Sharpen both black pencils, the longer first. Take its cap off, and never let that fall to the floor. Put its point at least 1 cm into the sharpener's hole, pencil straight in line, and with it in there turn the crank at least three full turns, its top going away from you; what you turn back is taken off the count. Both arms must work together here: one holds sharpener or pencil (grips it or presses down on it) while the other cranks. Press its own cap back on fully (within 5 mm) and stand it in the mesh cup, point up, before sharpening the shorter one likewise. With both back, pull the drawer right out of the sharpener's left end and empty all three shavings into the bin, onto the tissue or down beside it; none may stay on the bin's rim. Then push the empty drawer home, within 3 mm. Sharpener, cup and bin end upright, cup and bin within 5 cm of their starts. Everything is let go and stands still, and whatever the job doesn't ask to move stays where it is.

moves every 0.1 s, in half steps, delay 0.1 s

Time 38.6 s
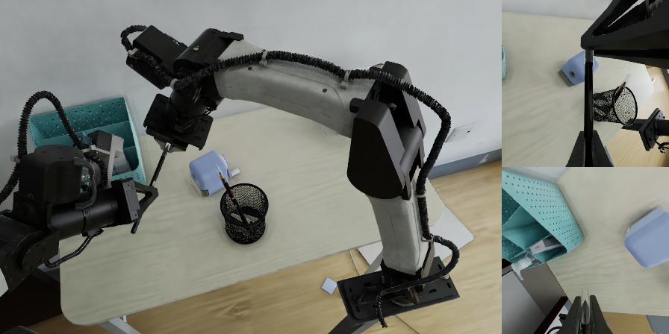C558 R465649351460591507589541481009 L462649327554561558581444484006

R503496497 L503492507503498497495
R501496496 L503492507503498497495
R501496496 L503492507
R501496496 L503492505
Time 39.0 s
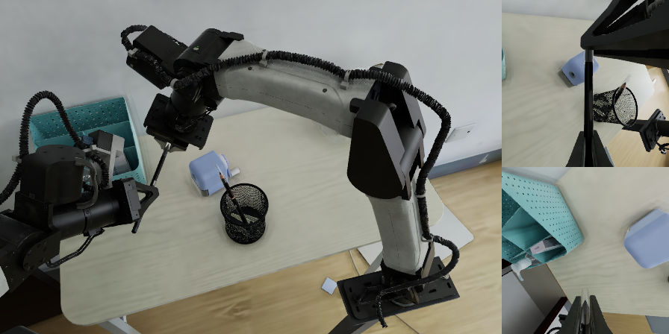C558 R465649351460591508590541482009 L462649327554561558581444484006

R502496500 L500492502
R505498505 L498494498
R507498516 L498494491
R509498526496500499500 L495496485
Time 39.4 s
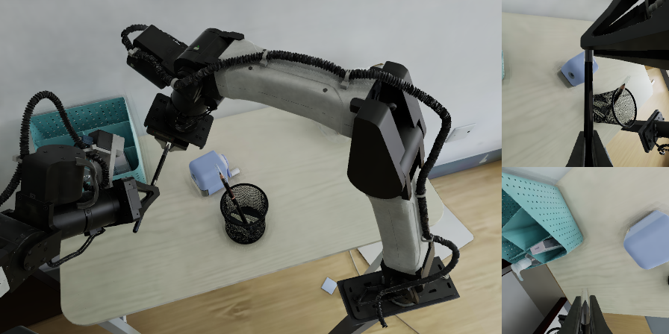C558 R465649352460591508590541482009 L463649328554561558581443485006

R509498533 L494496480
R511498543 L491496476
R513506552 L490504471
R512516550493502494500 L490510471497502505495
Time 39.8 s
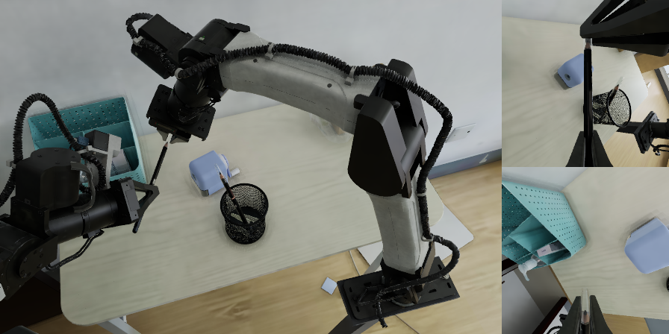C558 R466645357457590510588544483009 L463646327556556561579441483006

R508526539493500492500 L489516473494502507495
R505532532493498492500 L489520473492500509495
R504534519493496492500 L491520474492502509495
R499532514493496492500 L491520474491502506495
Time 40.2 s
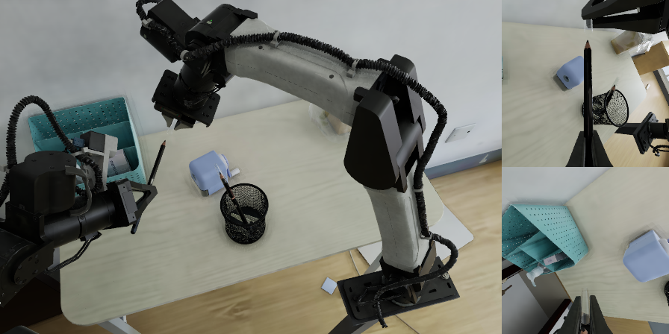C558 R467644361457590510588544482009 L462645326555555562579441482006

R498530510495496493500 L491524476490502508495
R498530510495498493500 L491526476488502508495
R500532510495498493500 L491524476490502508495
R500532510495498493500 L493524476488504508495
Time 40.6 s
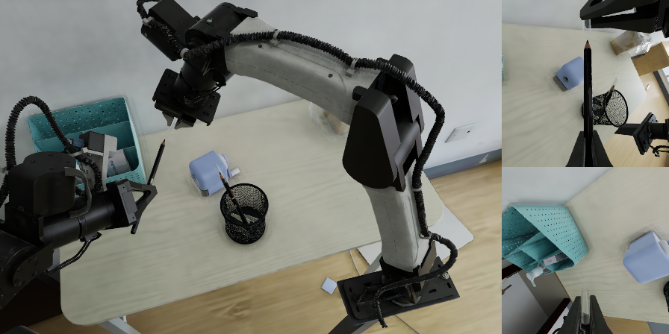C558 R467644361457590509588544482009 L462645326555555563579441482006

R500528508495498493500 L492522478491504506495
R501516506 L496518483493502505495
R502504502 L496514489495502505495
R500496500 L497508493
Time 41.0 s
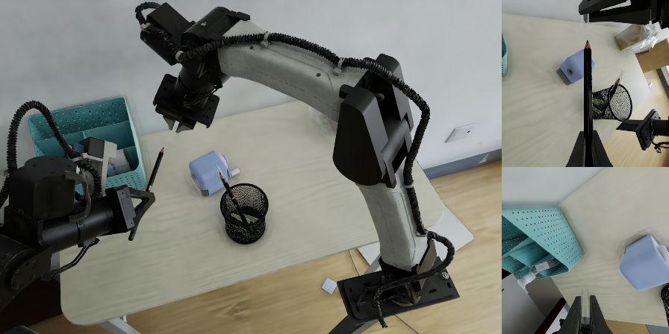C558 R467649362460591507590540482009 L461648324554559560580442485006

hold
hold
L502496502
L502496502
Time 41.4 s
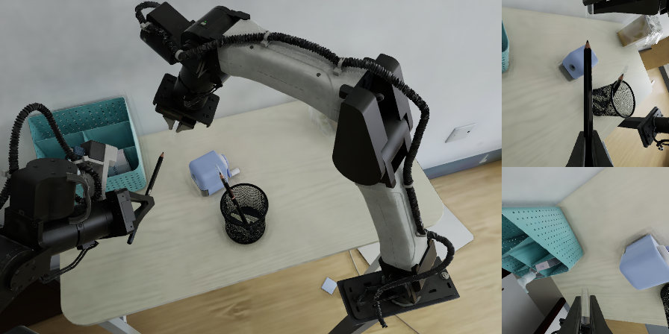C558 R467648362460592507590540482009 L461649323554560559581443485006

L502496502
L502496502
L502496502
L502496502
L502496502
L502496502
R515506497500492498500 L498508502498506508495
R528514494503484497500 L494520499497512516495
R566536486504464489500 L481544502493526535495
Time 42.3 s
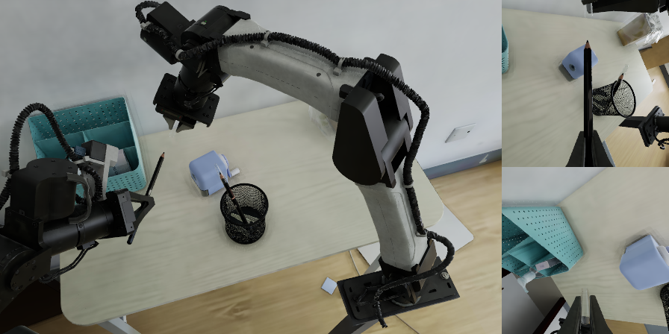C558 R467649363460592506590540484009 L461649323553561558582445483006

R601552477508446481500 L474556507493536552495
R624550475516428481500 L466560513495548564495
R630542476522418482500 L464564515497556573495
R630544476524410483500 L460564516501558574495
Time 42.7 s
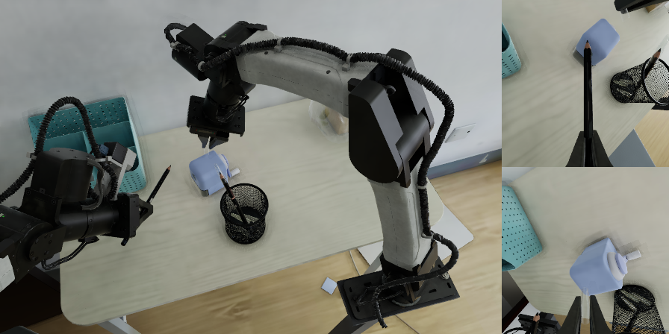C558 R487661359474597496596526509009 L457660324543578544589469468006

R628550482525406481500 L460562516501558574495
R630558487525402479500 L467548511500548557495
R635564490527402477500 L478532510500538541495
R633562489527404477500 L487514505499524524495
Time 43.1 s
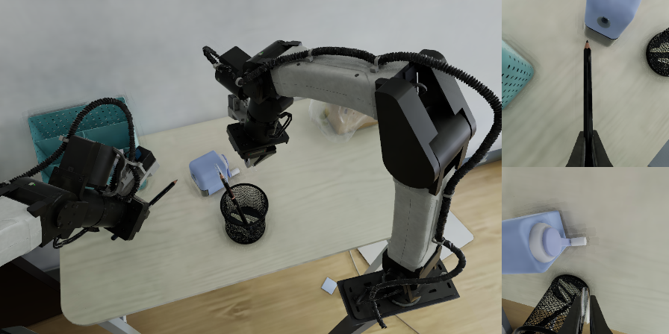C558 R509672354487599491585516551009 L453669327528589536584496445006

R627560490527408479500 L491504502499514514495
R597552496524424485500 L494500499498506508495
R571550501521438490500 L497500497497502505495
R540542504515458495500
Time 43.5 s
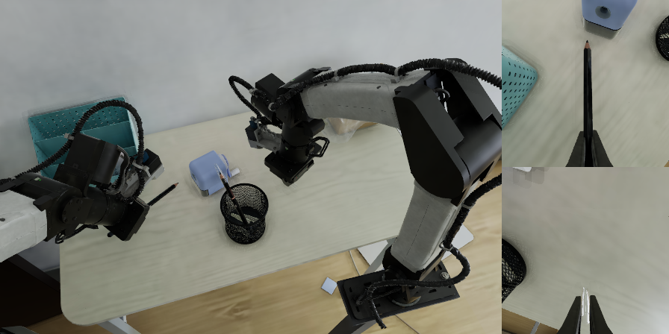C558 R524680351498600493564507577009 L452670327525590535581501441006

R522536505513474497500
R513524505511486498500
R513522499507492497500
R515518495505496495500 L498504498
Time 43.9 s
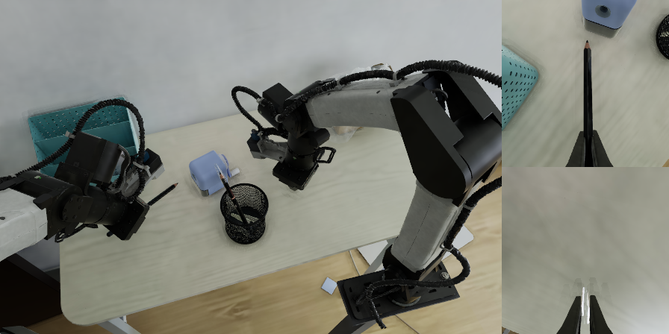C558 R527685352498600496553504585009 L452669327524591535580501441006

R516514493503498495500
R516514493503498495500
R516512493
R516512491
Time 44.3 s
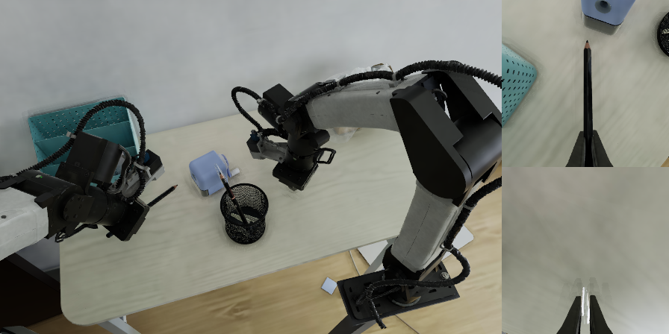C558 R527685352498600497552503585009 L452670327524591534580501441006

R516512491501498494500
R514508493
R506502499
hold
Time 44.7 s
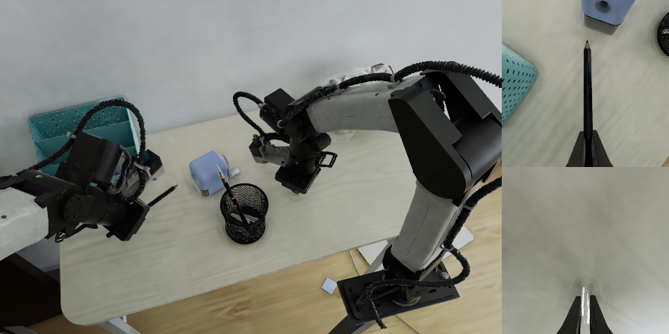C558 R529687351500600497552502586009 L452670327524591534580501441006

hold
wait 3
R500498498 L505498503500502498495
L509498504
R500498500500500500507 L516494510500504498495
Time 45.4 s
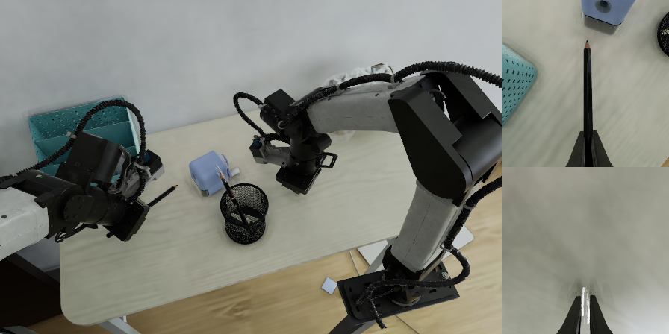C558 R529687351501600498551502586009 L452670327524591533580501441006

R498498502500500500507 L524492513500506498495
R498496500498500500514 L524492511500506498495
R500494498498500500510 L521494507
R501482496496500499506 L512498502
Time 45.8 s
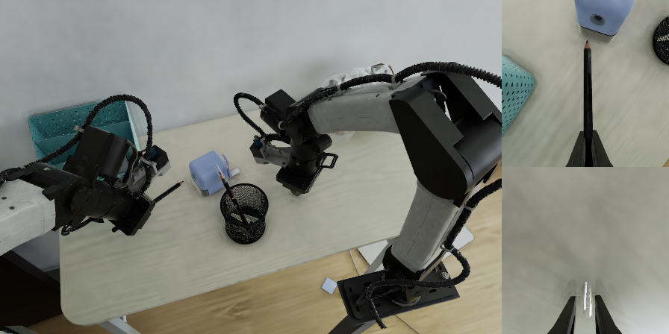C558 R529687351501600498551502586024 L455669329525591533579501438006

R499472494 L508498500
R478448497495490513507 L504498499
R456428503495478525507 L504498499
R419414515498456547519 L504498499
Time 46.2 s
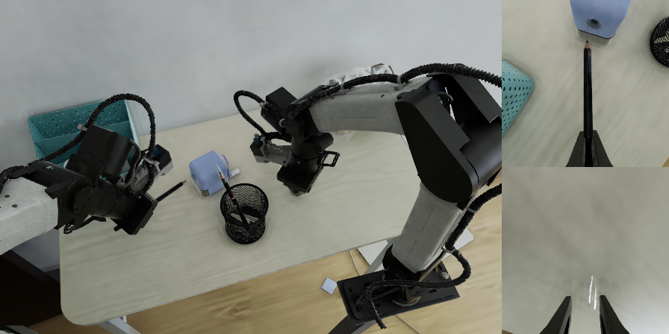C558 R528684351499600498549502587029 L455669329525591533579501438006

R394412518499438563515
R382426518499426571521
R375436518500418576514
R371454520503412580518
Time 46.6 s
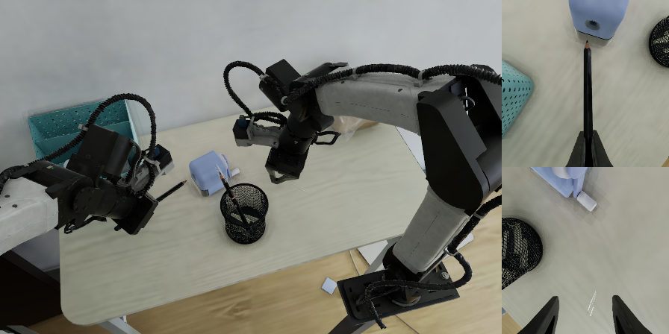C558 R514671355470595495517511598058 L455669329525591533578501438006

R368470523503410582511
R374488524502412578515
R380490526504414577510
R402490526507430563509
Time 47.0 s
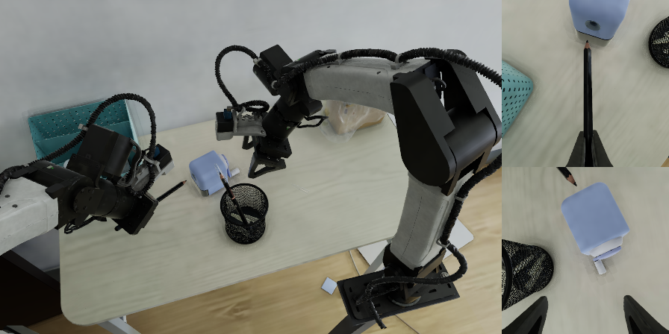C558 R497670359446581478473509596078 L455669329525591533579501438006

R426492521510446549500
R455492511505466534500
R471494504499480524500
R479498502494490517500
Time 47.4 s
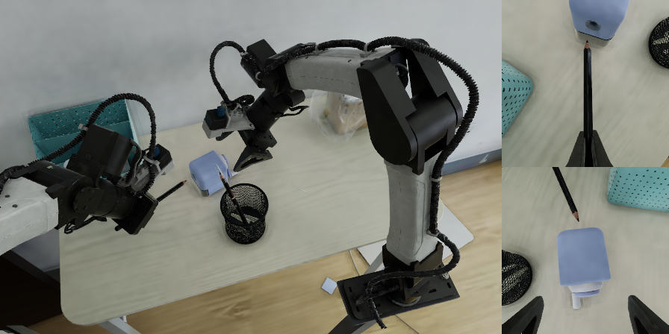C558 R490669362439574471454496589082 L455669329525591533579501438006

R483500503491494512500
R483502503490496510500
R485502503490498508500
R490504500491500506500
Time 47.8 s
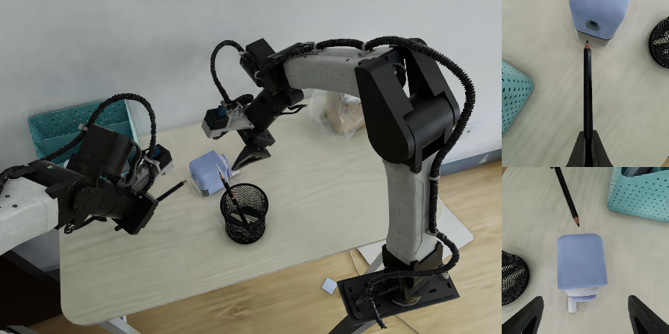C558 R489669362437572470451494587082 L455669329525591533579501438006

R495500497493500505500
R496498499
hold
hold
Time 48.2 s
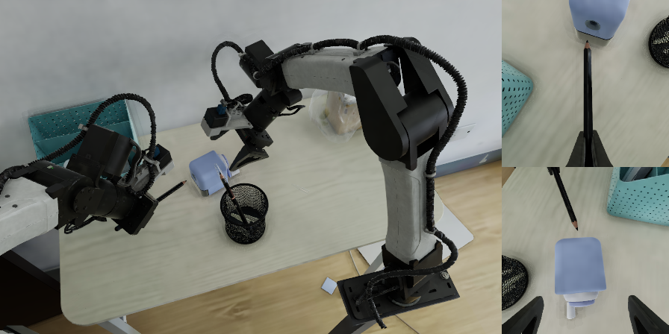C558 R488669362436569467451495587082 L455669329525591533579500438006

hold
hold
R493510492497498497500 L502500500
R485518485497494495500 L502500502
R473530472493490494500 L505500505500502500495
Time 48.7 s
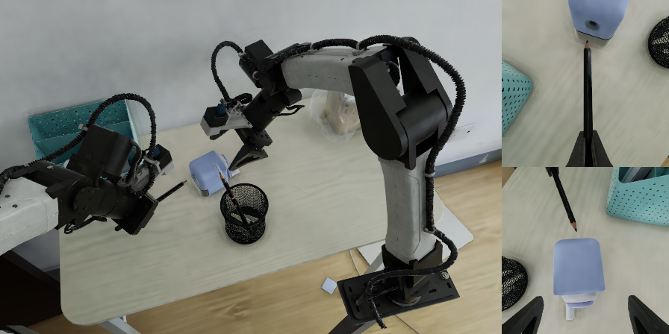C558 R487670362436569467451496587082 L456669329525591533579500438006

R465538464493486492500 L507500508
R465534462493486494493 L507502506
R472526469495490495493 L505502503
R487514483497494495495
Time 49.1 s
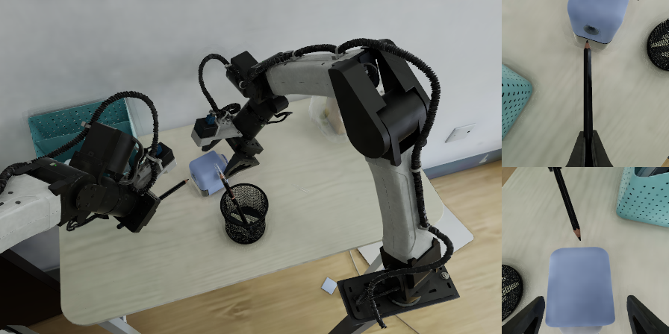C558 R483675358439569461446500584078 L456669330526591532578500438006

R493504492
R495500493500498498472
R499502487498498498473
R499504487498498498486
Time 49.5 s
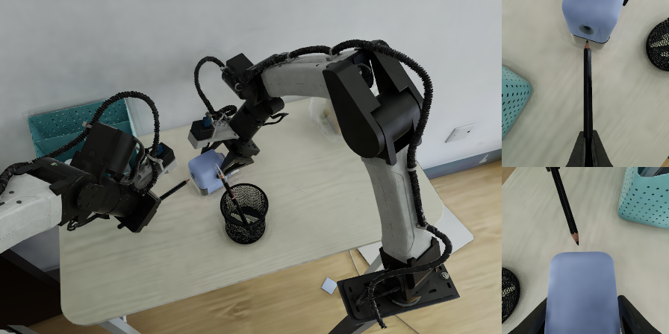C558 R482676358440569460445500584059 L457669330526591532578500437006

R499504487498498498492
R501504488498498498492
R500504490498498498492
R504504493
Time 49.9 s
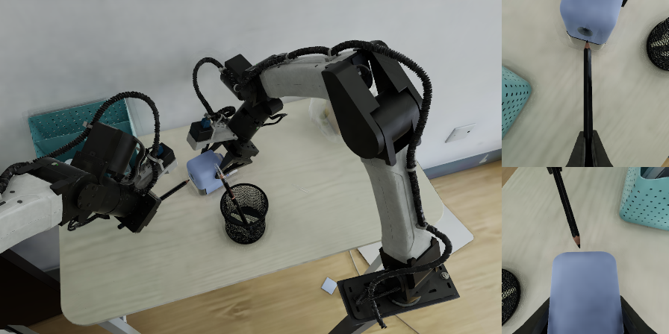C558 R481676357440569460444500583057 L457669330526591532578500437006

R505504495
R505504497
R505504497
R505504497
R505504497
R505504497
R505502497
R505502497
R505502497
R505502497
R505502497
R505502497
R505502497
R505502497 L500498502
R505502497 L498496502
R503502497 L498496502
R503502497 L497496503
R502502498 L499496504
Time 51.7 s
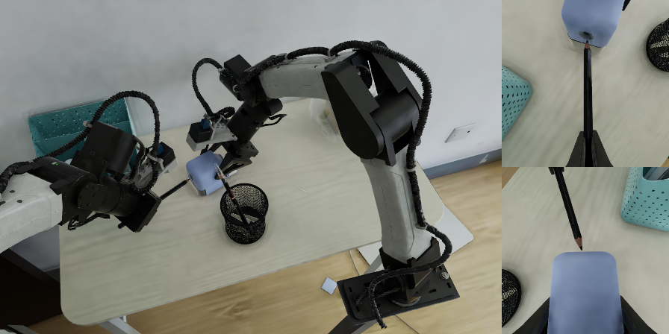C558 R481676357440569459444500583057 L457668330526591532578500437006

R503502497 L501498506
R503502497 L503500507
R502502498 L505502505498502500495
R502502498 L507502508
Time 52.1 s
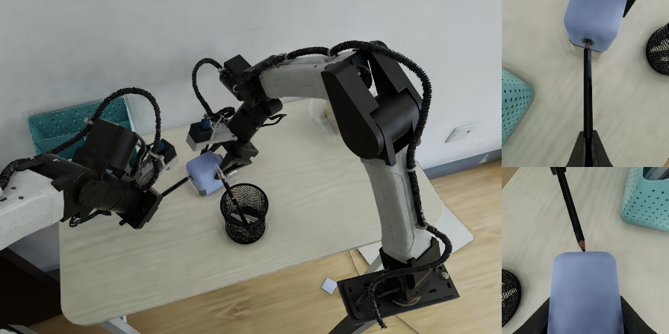C558 R481676357440569459444500583057 L457668331526591533578500437006

R502502498 L507502508
R502502498 L505504507498502502495
R502502498 L501504506
R502502498 L499506506
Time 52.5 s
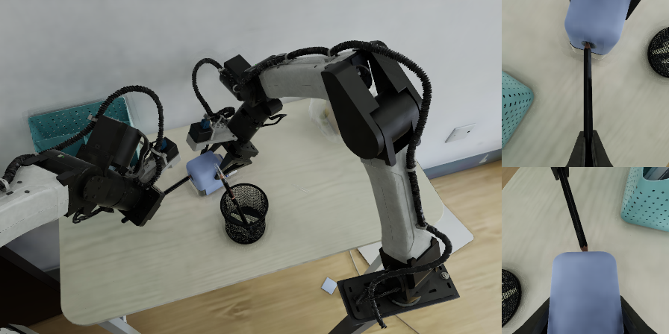C558 R481676357440569459444500583057 L458669333526591532578500437006

R502502498 L498504502
R502502498 L498504502
hold
hold
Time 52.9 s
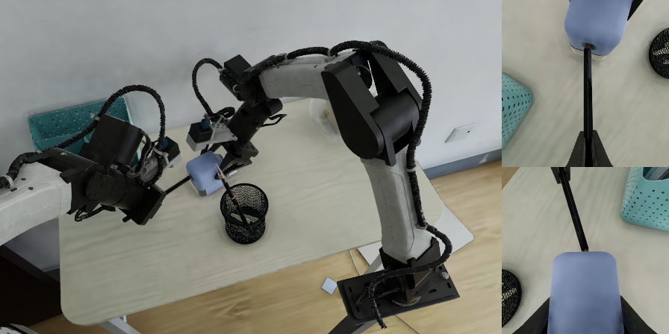C558 R481676357440569459444500583057 L458669333525592531578500437006

hold
hold
hold
hold
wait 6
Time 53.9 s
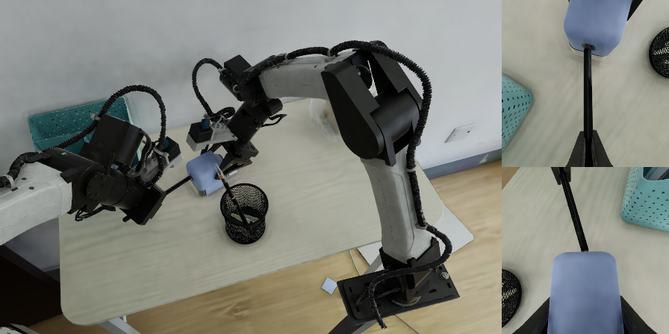C558 R481676357440569459444500583057 L458669333525592531577500437006

L500502502498498500495
L503502505
L504502509
L508500510498500500495
L510498510
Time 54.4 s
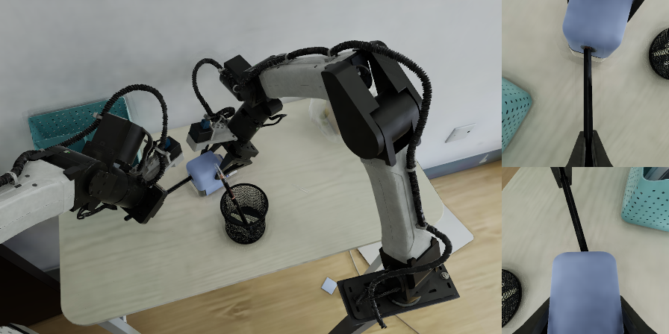C558 R481676357440569459444500583057 L459670334526592530577499436006

L508498510
L505498507
L503498507
L501498506
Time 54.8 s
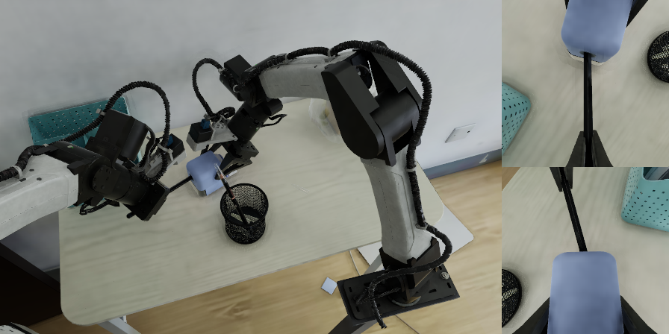C558 R481676357440569459444501583057 L460670335526592529577498436006

L501498506
L501498506
L501498506
L501498506
L499498504
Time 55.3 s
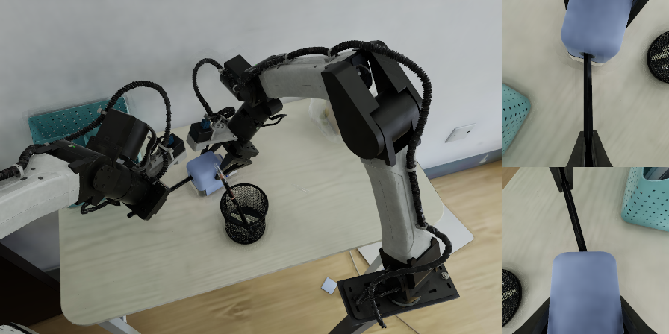C558 R481676357440569459444501583057 L460670335526592529577498436006

L499500504
L499500504
L499500504
L499500504
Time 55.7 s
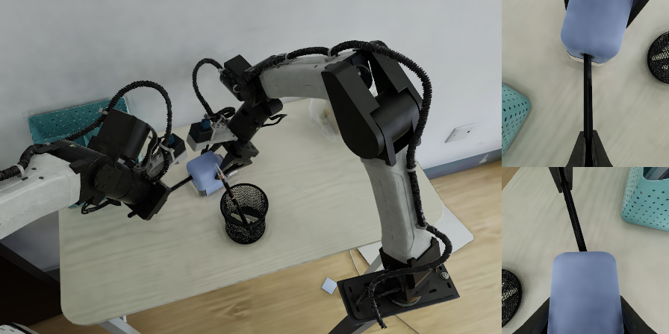C558 R481676357440569459444501583057 L460670335526592529577499436006

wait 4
L506498511510506492495
L510496521518512483495
L507502524528522475495
L507506526538532467495
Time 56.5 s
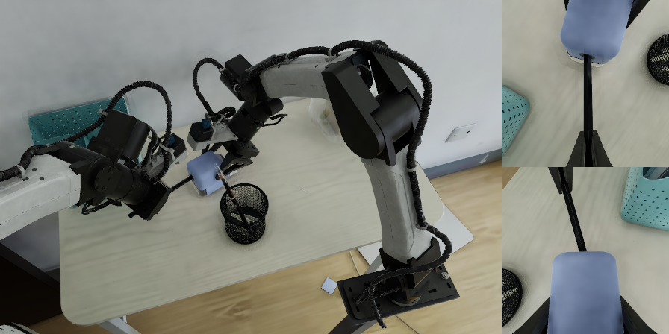C558 R482676357440569459444501583057 L461670336528591530576498435006

R497502495 L505504526542534466495
R497502495 L507502526542536468495
R497502495 L509500524539534469495
R497502495 L511500525537532471495
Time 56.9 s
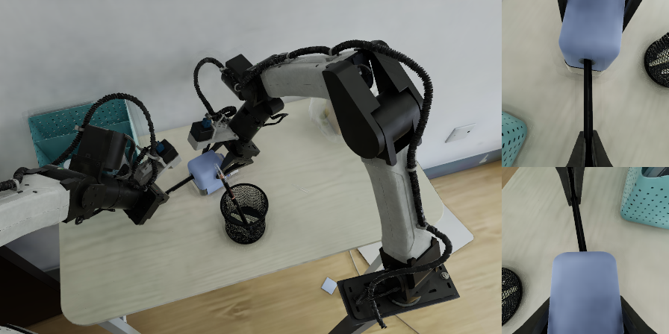C558 R482676358440569459445501583057 L460675339547580537567496426006

R497502495 L510504521530526476495
R497502495 L507506514522520482495
R497502495 L503502505517514489495
R497502495 L500498500512510492495
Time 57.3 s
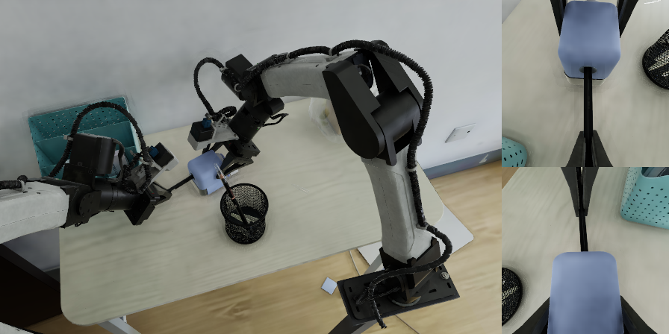C558 R482676358440569459445501583057 L461677341556573540560497420006

R497502497500500500530 L500496498509508496530
R497502495500500500530 L501496496507508495530
R489494502503498505518 L500498492505508495522
R474478525511500515500 L498506481498508498500
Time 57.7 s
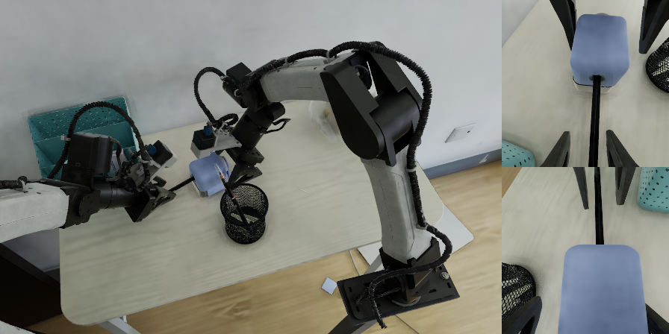C558 R485679353446572456445509583085 L461676344558569543560500420034

R471476531512500519500 L499510477497508497500
R471476531513500517500 L501512474494506499500
R481468531509500516500 L506506481496504499505
R490462527505498513500 L508496493498502498505
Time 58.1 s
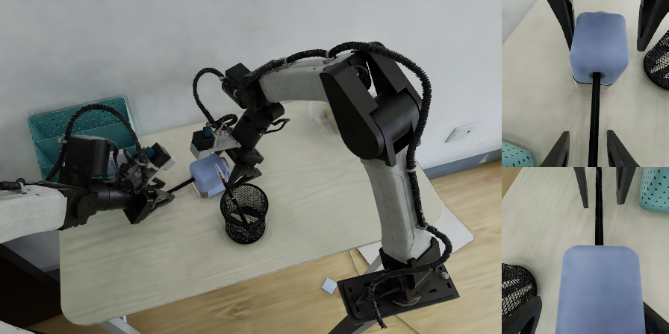C558 R484678354446572456445508583085 L461677343559569542558500419036

R504450531502500519500 L514484503501502496516
R516442538501502523500 L521476508503502495514
R526444552498514536500 L527468516506500493523
R524444560499526551500 L531458525508498491516
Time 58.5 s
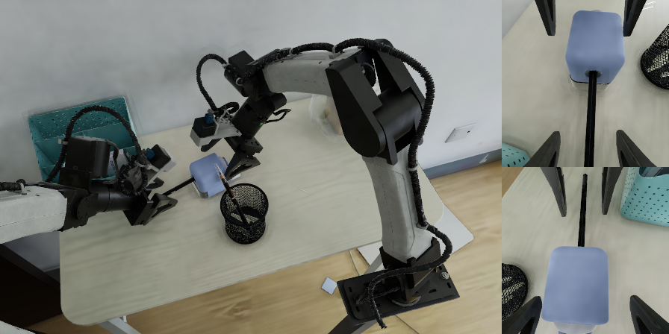C558 R484674360440568459446503584085 L461677342560569541557499418056

R525460554498536559487 L539450537511498488521
R526470549495544560487 L543444548515496487513
R510488549494538548468 L553450560518496483511
R497502551496530536475 L564464565516496483505
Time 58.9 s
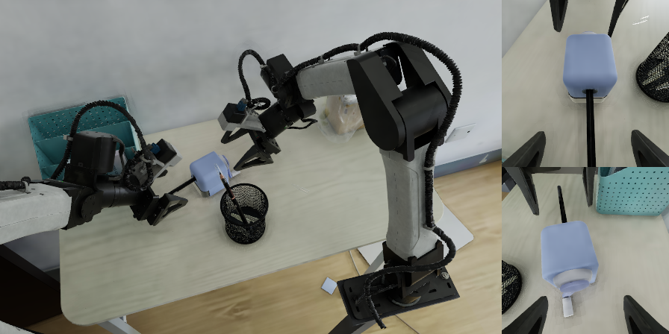C558 R492675365421553468464503593067 L466673345563565543556501417081

R482514554501518525460 L570482564512496482500
R482540545497508514470 L570490564510494482500
R489552532494504507473 L556490555507492485500
R491538531499502506488 L543490546504492489500
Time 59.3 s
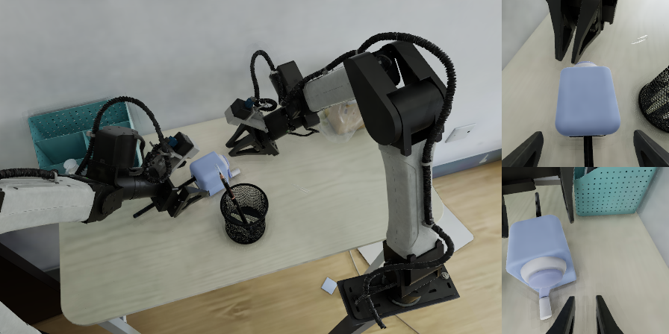C558 R491681371415546475474504596017 L475675350568559544554499416085

R492506527506502509500 L527482538506490491500
R492488527508502510500 L516480532505490495500
R493486521508502510500 L510482529505492497500
R496488518506500509500 L509484526505492497500
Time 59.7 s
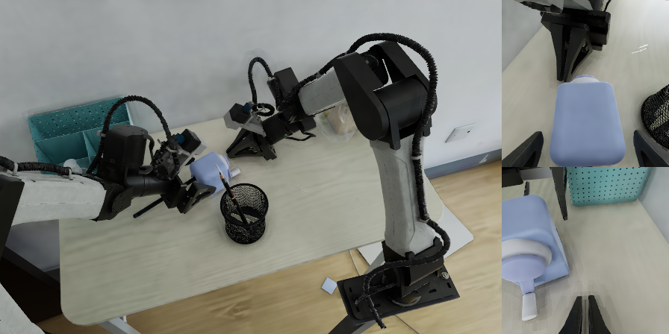C558 R490685372415546474474506596007 L478675352570557544555498416085

R497488516506500509500 L509486524504492499500
R497490516506500509500 L509486524502492498500
R497492514505500507500 L506488520502494498460
R498496508 L503494513502494498460
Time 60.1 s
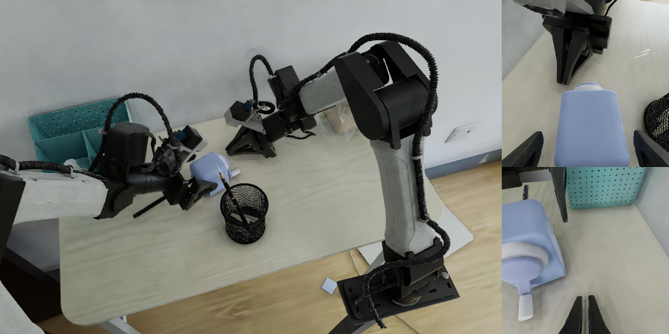C558 R490683374413544476475504597007 L479673355569555547556499417067

R499498504 L499500506500496500478
L500502502500498500490
L498502500500500502490
L500502500500500502490
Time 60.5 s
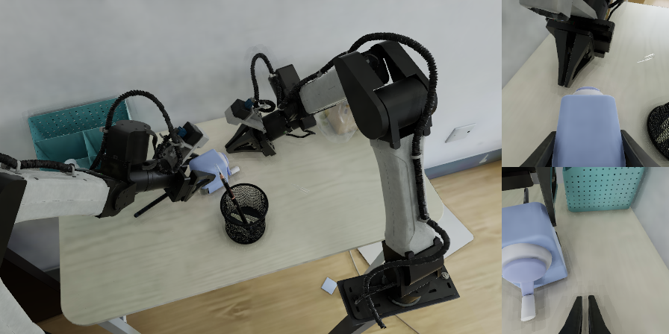C558 R490683375413543476474503597007 L479673355569555548558499418057

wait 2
L498502500
L496504499
L495508497
L495512497
L495512497
L495510495
L495510495
L495510495
L495510495
L495510493
L497510493
L498510491
L498510491
L498510491
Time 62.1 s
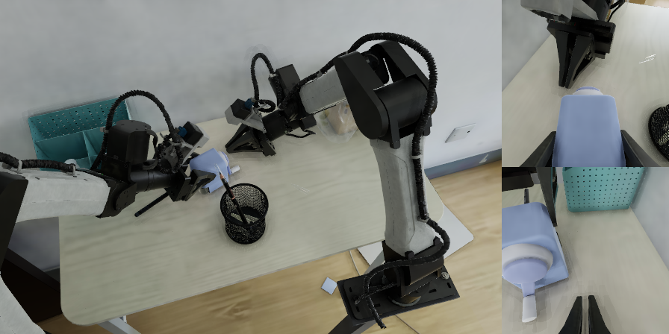C558 R490683375413543476474503597007 L480673356569554548558499419057

L498510491
L498510491
L497510493
L497510493
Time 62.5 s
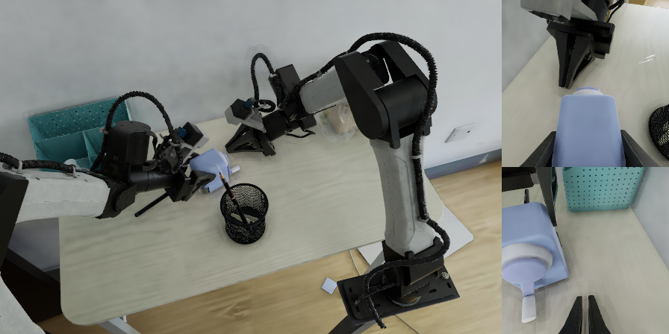C558 R490683375413543476474503597007 L480673356569554549558500418057

R495502505511502504500 L497510493
R489502512524504511500 L497510493
R486514491517500508500 L497510493
R485528464502496500500 L497510493
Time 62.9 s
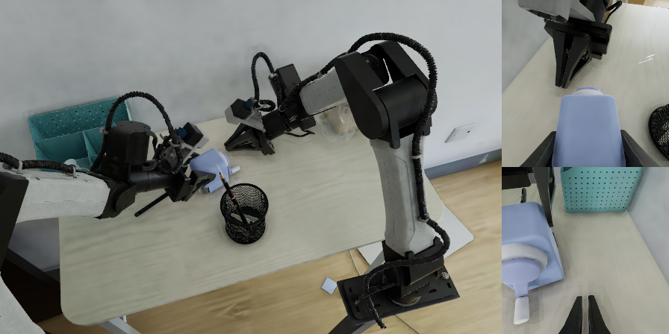C558 R489683376412541478475498597007 L480673356569554549557500418057

R492522460 L497510493
R499520457495498495500 L497510493
R513516450491500494500 L497508493
R521508449493502494500 L497510493
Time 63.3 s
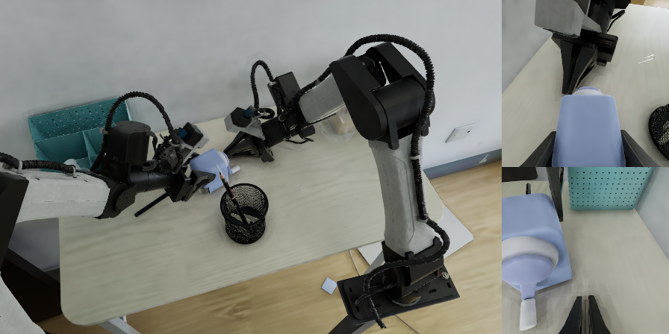C558 R489687371412542476474500597007 L480673356569554549557500418057

R525498448495502495500 L497508493
R532494444493504492500 L497508493
R537492442493504492500 L499508496
R539492441493506492500 L499506496
